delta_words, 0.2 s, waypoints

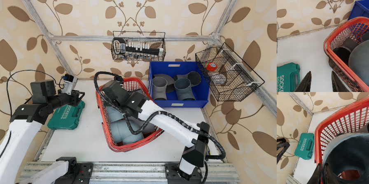R -153 479 356, -51 58 63, 84 48 25, 9. L -322 483 383, 25 57 79, 95 0 -30, 36. Camera 799, 0 78 63, 100 1 0

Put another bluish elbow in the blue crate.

R left 3 down 10 away 8 tipaway 1 cw 1 tipright 1 close 9 L right 0 close 1
